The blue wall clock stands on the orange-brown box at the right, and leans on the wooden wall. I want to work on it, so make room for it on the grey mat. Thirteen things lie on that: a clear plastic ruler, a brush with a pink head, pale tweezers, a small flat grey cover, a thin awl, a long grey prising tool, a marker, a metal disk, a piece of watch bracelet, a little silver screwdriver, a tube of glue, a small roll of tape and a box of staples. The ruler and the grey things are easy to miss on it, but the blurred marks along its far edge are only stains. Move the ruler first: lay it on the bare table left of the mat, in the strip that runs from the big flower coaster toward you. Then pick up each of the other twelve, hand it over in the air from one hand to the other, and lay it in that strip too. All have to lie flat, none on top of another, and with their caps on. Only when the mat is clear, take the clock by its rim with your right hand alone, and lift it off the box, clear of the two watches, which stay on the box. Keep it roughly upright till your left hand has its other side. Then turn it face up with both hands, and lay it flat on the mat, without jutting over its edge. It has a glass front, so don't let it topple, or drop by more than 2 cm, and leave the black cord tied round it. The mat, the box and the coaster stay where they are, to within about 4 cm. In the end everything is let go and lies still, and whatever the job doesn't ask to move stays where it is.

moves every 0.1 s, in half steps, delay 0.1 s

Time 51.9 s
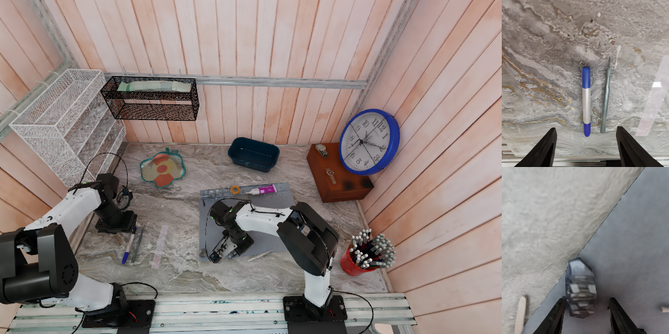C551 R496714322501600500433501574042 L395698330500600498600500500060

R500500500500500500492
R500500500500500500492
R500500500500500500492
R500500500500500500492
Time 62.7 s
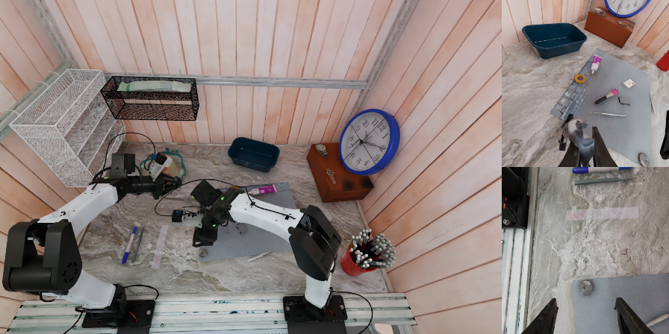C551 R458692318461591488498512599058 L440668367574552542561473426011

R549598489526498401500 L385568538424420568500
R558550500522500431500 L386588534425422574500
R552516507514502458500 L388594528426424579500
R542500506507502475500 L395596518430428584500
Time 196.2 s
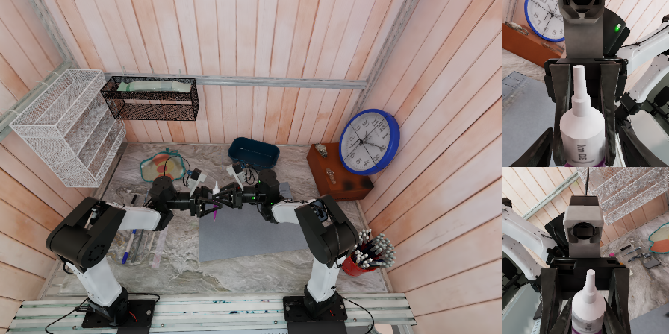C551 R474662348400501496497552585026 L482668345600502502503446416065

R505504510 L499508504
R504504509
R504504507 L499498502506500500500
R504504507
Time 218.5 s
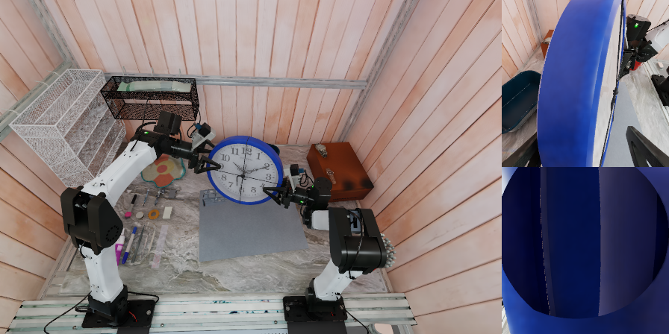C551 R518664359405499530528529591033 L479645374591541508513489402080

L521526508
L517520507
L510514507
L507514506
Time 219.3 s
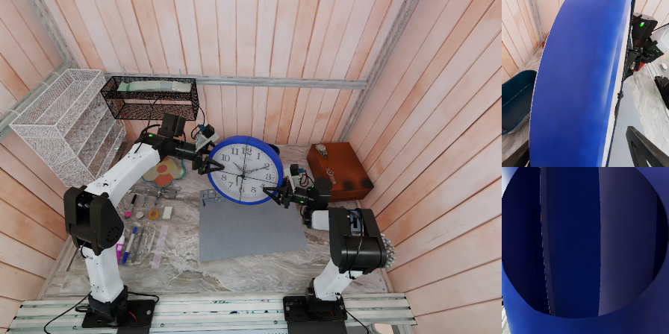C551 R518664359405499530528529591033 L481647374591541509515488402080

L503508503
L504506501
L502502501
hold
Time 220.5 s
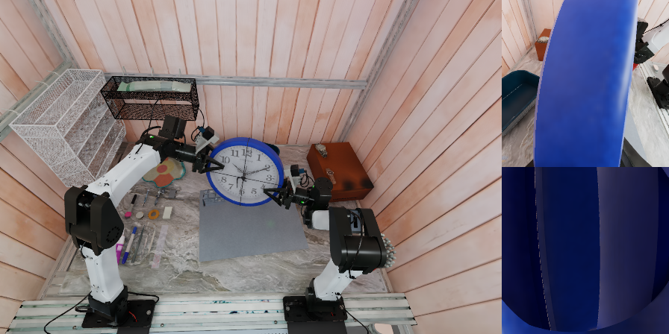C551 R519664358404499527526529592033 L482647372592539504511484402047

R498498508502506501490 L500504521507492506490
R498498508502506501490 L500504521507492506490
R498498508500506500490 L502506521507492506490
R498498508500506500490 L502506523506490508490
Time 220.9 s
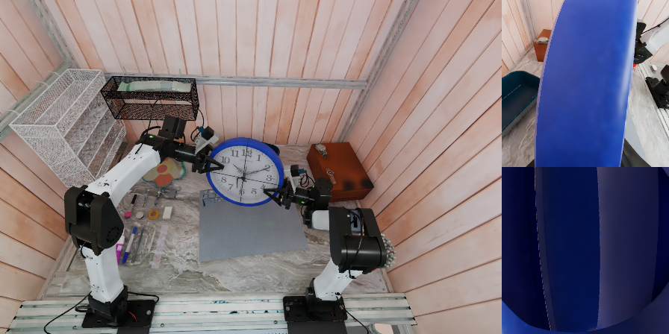C551 R519664358404499527526529592033 L482647372592538503510484402046

R498498508500506500490 L502506523506490508490
R498498508500506500490 L502506523506490508490
R498498508500506500490 L502506523506490508490
R498498508500506500490 L502506523506490508490
R498498508500506500490 L502506523506490508490
R498498508500506500490 L502506523506490508490
R498500508500506500490 L502506523506490508490
R498498508500506500490 L502506523506490508490
R498498508500506500490 L502506523508490509490
R498498508500506500490 L502506523508490509490
R498500508500506500490 L502506523508490509490
R499500498489502501490 L501508511493494504490
R499502487479498502490 L499510498479498502490
R498504477464498502490 L499520496463496504490
R500506471451500503490 L501528498455494506492
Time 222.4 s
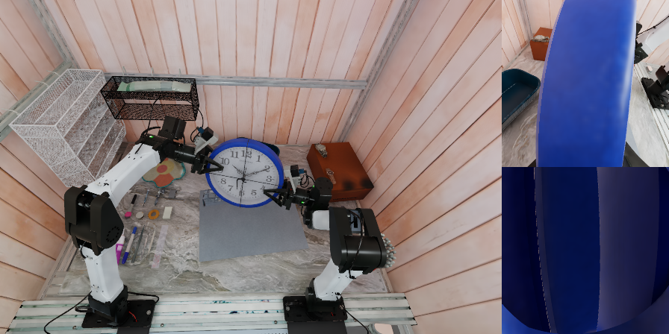C551 R518664356403500524522535591033 L481647369593538499509476403043

R501516469441502502490 L501546502446492507493
R502530465435502502490 L501564502440490508494
R500544465430502503490 L501584502437490509504
R500550465430502503490 L502592501437490511500
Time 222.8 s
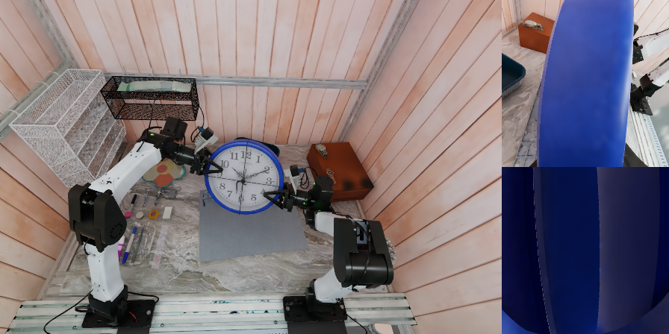C551 R518665352402504521520554582033 L481650367592537492510456411043

R501558467430502503490 L501602498435490510500
R501562467429500502490 L499612498434490512500
R501568469429500501490 L499618496434492512500
R502570471431500501490 L499622496436492513500
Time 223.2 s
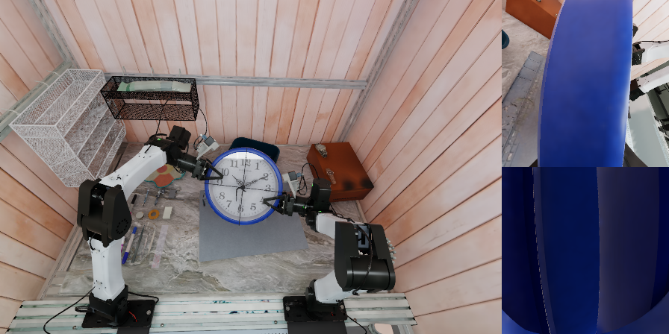C551 R518671347402508518517575563033 L481661365592535484513433427043

R501572475431500501490 L499624496436492513500
R502570480433500502490 L498624493438492513500
R501564484435500500490 L497618495440494512500
R502558486442500498490 L498606493447494512500
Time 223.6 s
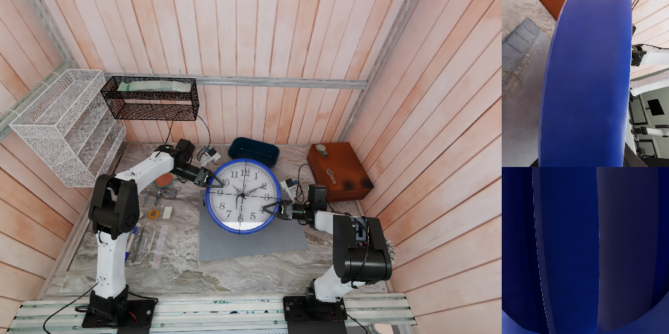C551 R518680344401510513514591540033 L481675364592530477515415450043

R502548486449500498490 L498594493452496513500
R501534488463500498490 L498572491467498513500
R504528487464500496490 L499566489467498513500
R503524488463500498490 L499562489469498514500
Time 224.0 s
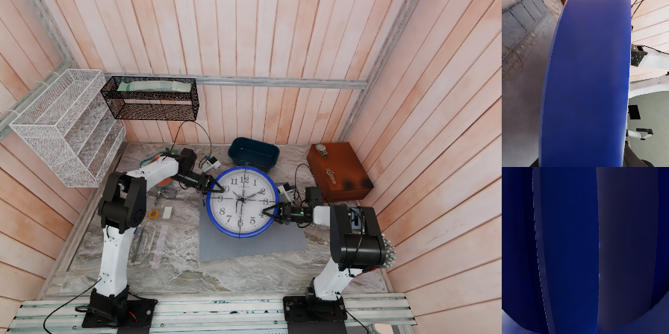C551 R518685344401511510513596524033 L481682364593526474516408465042

R503526488461500497490 L499562489467498513500
R502526486463500498490 L499564487467500513500
R502524484466502496490 L499562487469500514500
R504518487466500496490 L499556487469500514500
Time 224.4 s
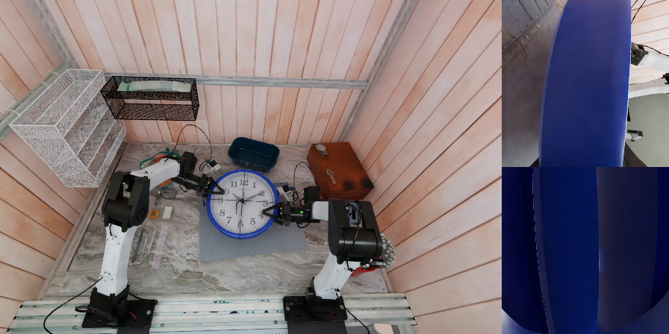C551 R518688344401512508513598514033 L480687363593524472517405475042

R503514488466500496490 L499550487469500514500
R503514490463500498490 L499552487467500513500
R504514487468500497490 L499548487471502513500
R504512487472500496490 L500544485475502514500
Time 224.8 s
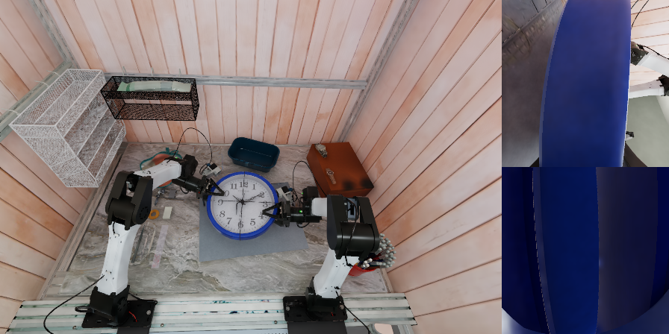C551 R518688344401512506512599505033 L480689363593521471517403484042

R504508487478500496490 L499538487482502513500
R502506486482502497490 L499534487486502513500
R502508486484502498490 L499534487488504513500
R502508486484502498490 L499534487488504513500
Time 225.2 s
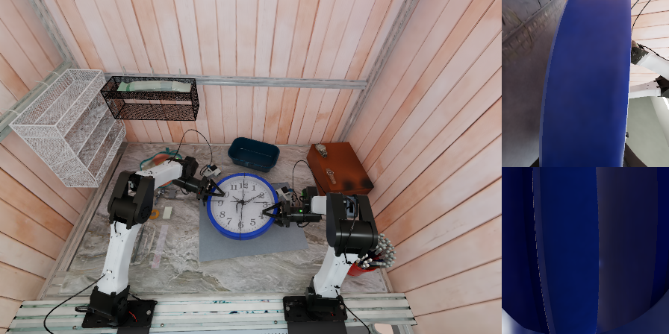C551 R518688344401512506512599503033 L480689363593521471517403486042

R502508486485500496490 L499532489488504513500
R502506486488500497490 L499530489492502512500
R501506490491500495490 L498526491497502512500
R500504494 L497524495501502511500
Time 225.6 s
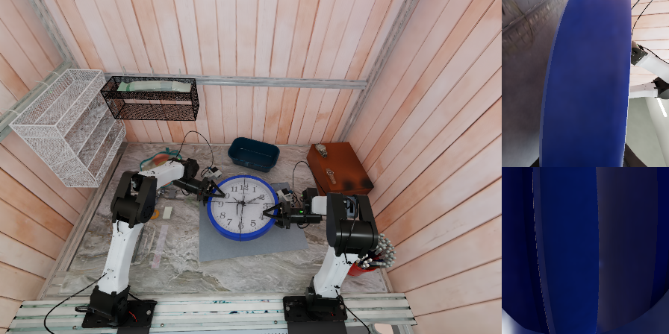C551 R519689343401512506512599498033 L481690362593519469517402491042

R499504496 L495522496501502511500
R499504496 L495522496501502511500
R499504496 L497522497501502511500
R501504498 L496522499504502509500
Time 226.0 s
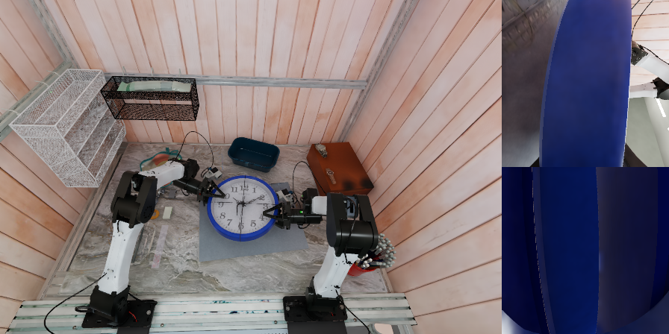C551 R519689343401512506512599497033 L481691362593519468518402492042

R501504498 L496520499504502509500
R500504500 L496520499504502509500
L496518501504500509500
L494516500504500509500
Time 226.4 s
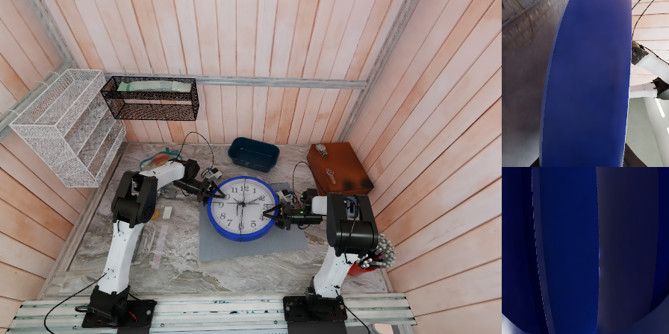C551 R519689342401513506512599496033 L481691362593519468518402493043

L494516500504500509500
L496512501504502509500
L496510501504502509500
L496510501504502509500
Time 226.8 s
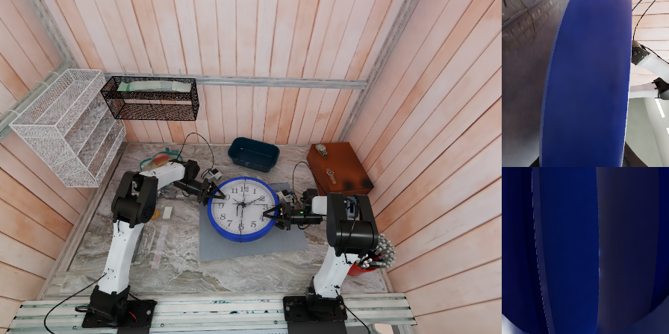C551 R519689342401513505513599496033 L481692362593519468518402493043

L495510503506502508500
L495510503506502508500
L496510501504502507500
L496512501504502509500
L496514499504502509500
L494514498504502509500
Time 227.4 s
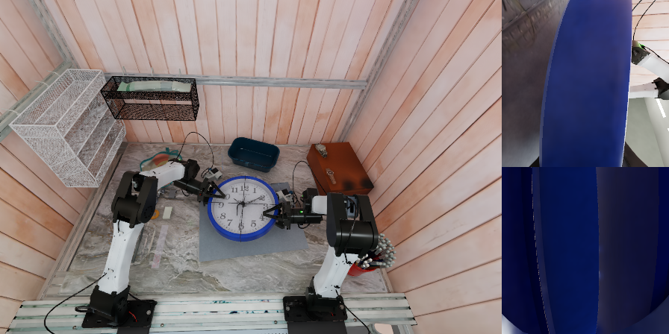C551 R519689343401513506513599497033 L481691362593520468518402492043

L494514498504502509500
R500508500499500498507 L496512499502500507507
R500512500 L498510499499500504500
R501520502494500492500 L498518501500500506500
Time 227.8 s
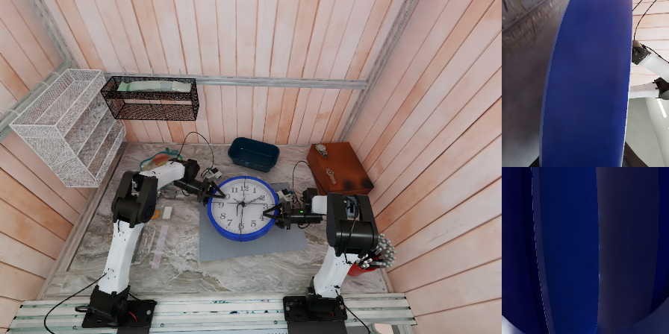C551 R519689343401515505514599497034 L481692362592521468520402491044

R503528503492502491500 L498520501498500508500
R503536503490502485500 L496526501499498512500
R505546504487502480500 L494530500500498515507
R508554502484502475500 L494536500501500519500
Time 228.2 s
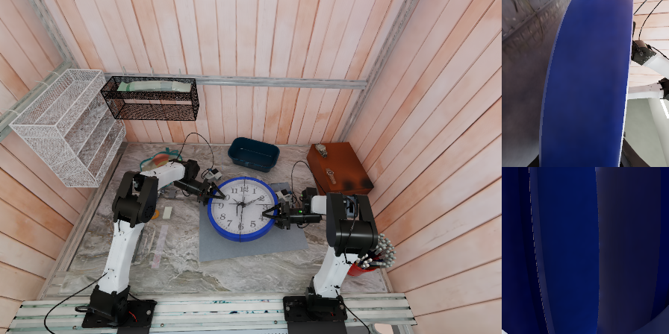C551 R518691343402519505518598495035 L481695363592524469522403490047

R510560501482502470507 L492538498500500523500
R512566501478502467500 L492538498500500523507
R516572502477504462500 L492542498499498525500
R516574501476504462507 L491542495499498525500
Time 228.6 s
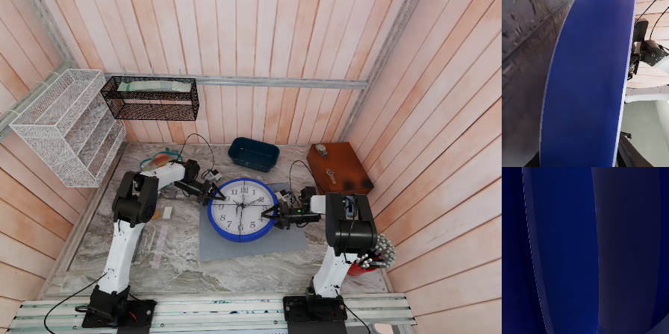C551 R518694343403525504524597493037 L480698363590530469527405488050

R519574499476504462500 L493538494498498522507
R519570499477504464500 L493532496498500522500
R520566497480504469507 L495528495497500518500
R520566495480506474500 L498524491497500512507
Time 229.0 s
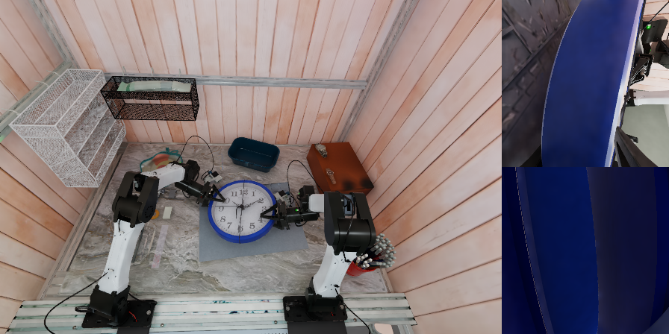C551 R518697344405532502531594490041 L479702364589535470533406488054

R520562495482506476500 L498520491495500509500
R518558497485506481507 L500518492496500507500
R518558495486506484500 L503512490494500500507
R518556495485506485500 L503510490494498500500
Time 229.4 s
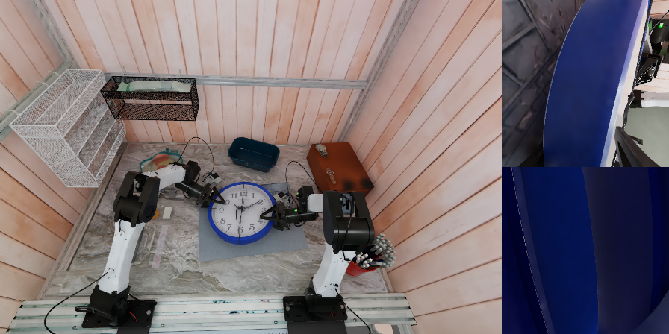C551 R518700344407536501536593488043 L478706364586541470538409486056

R518550495487506488500 L505506491492498498500
R518550495487506488500 L505506491492498498500
R518550495487506488500 L505506489492500498500
R518550495487506488500 L505506489492500498500
R518550495487506488500 L505506489492498498500
R518550495487506488500 L505506491492498498500
R518550495487506488500 L505506491493498496500
R518548495487506488500 L505506489492500498500
R518548495487506488500 L505504489492500498500
R518548495487506488500 L505506489492498498500
R518548495487506488500 L505506489492498498500
R518550495487506488500 L505506489492498498500
R518548495487506488500 L505506489492500498500
R518548495487506488500 L505506489492498498500
R500500500500500500500 L500500500500500500500
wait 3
R502506501499500498514
R504512501497502497507
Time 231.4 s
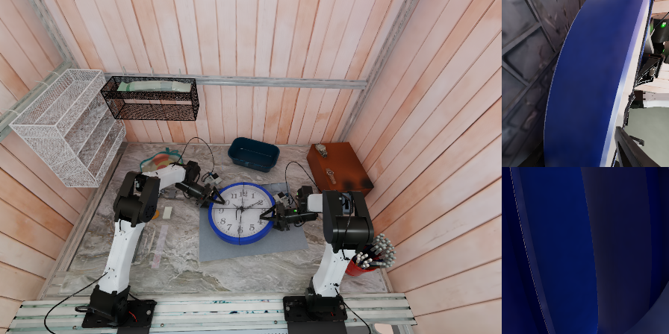C551 R519702344409541501540591487048 L478706364586542470539409486055

R502506501497502503500
R497492503499504516500 L500498500497498495507
R496496505498504516500 L500496500497498495500
R499502504498504516500 L500498500497498495500
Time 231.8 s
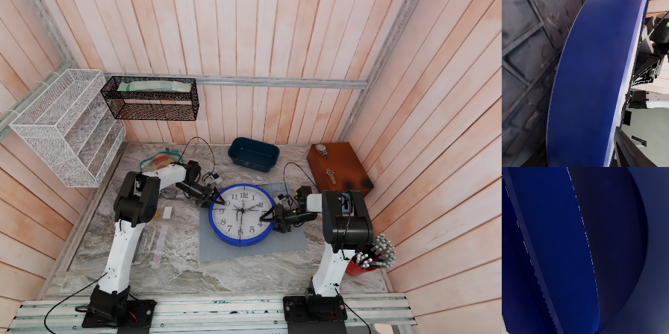C551 R520705343412547500546588485053 L478706364585543469541410485053

R497502503496504515508 L500496500497498495500
R499506502496504515500 L500496500497498495500
R499510504494504513500 L501496498497498495500
R501512504494506513500 L500496500497498495500
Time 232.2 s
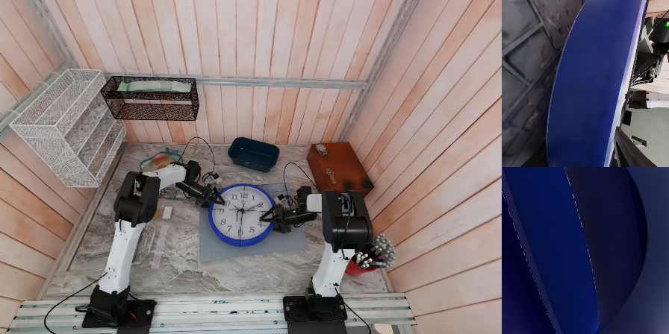C551 R520705343411546500546588484053 L478706364585543469541410485053

R501514504495506511500 L500496500497498495500
R501512504495506511500 L501496498497498495500
R501512504495506511500 L500496500497498495500
R501510504497504512500 L501496498497498495500
R501510504497504512500 L501496498497498495500
R501510504497506512500 L500496500497498495500
R501510504497504510500 L500496500497498495500
R501510504497504510500 L501496498497498495500
R501510504497504510500 L500496500498498493500
R501510504497504510500 L500496500497498495500
R501510504497504510500 L500496500497498495500
R501510504497504510500 L501496498497498495500
R501510504497504510500 L501496498498498493500
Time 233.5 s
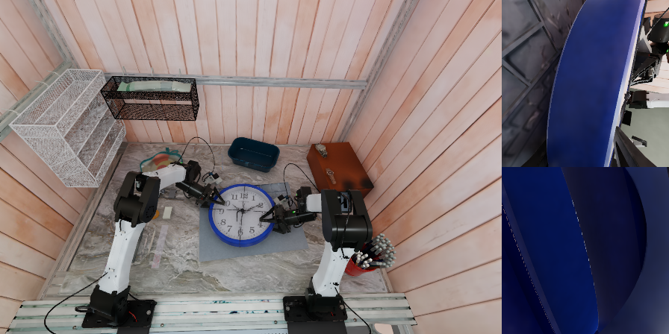C551 R520706343411545500545588483054 L478707364585543470541410485052

R501508502497504510500 L501496498498498493500
R501506502498504508500 L501496498498498493507
R501506502498504508500 L501496498498498493500
R501506502498504508500 L501496498498498493500
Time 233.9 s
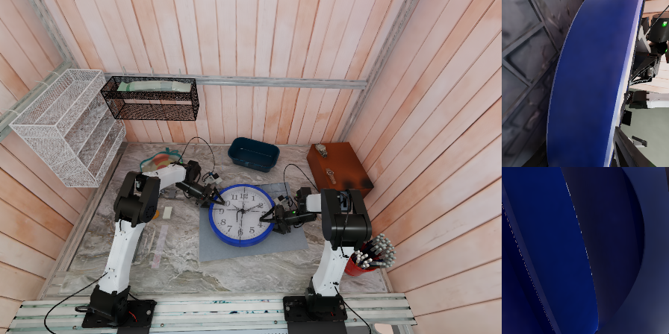C551 R520706343411545500544588483054 L478707364585544470541410485052

R501506502498504508500 L501496498498498493500
R501506502498504508500 L501496498498498493500
R501504502498504508500 L501496498498498493500
R501504502498504508500 L501496498498498493500
R501504502498504508500 L501496498498498493500
R501504502498504508500 L501496498498498493500
R501504502498504508500 L501496498498498493500
R506502500499502504514 L502496499498498493500
R513500498500500500500 L501496498498498493500
R525498493501500502496 L502496499498498493500
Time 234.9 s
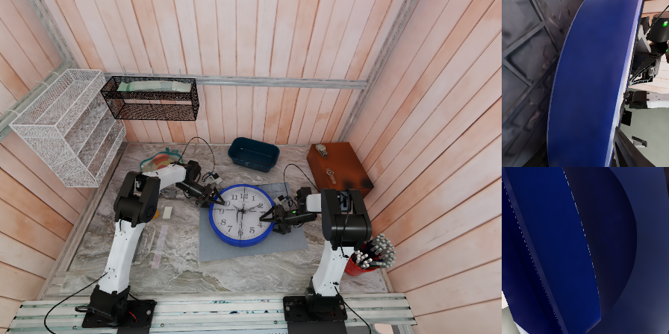C551 R520706343411546499545588482064 L478707364585544470541410486051

R539504486502500499495 L501496498498498493500
R547500482 L501496498498498493500
R551496481500502506500 L501496498498498493500
R552498479500502508500 L501496498498498493507
